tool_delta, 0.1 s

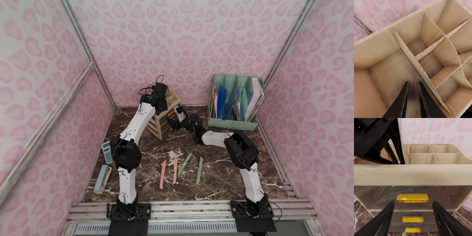R -38 697 600, -74 9 66, 67 0 74, 75. L -122 640 621, -11 77 63, 98 -2 20, 23. Camera 884, -1 77 64, 100 1 0

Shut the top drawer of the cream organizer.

R491498471500498501501 L489499508501495502500
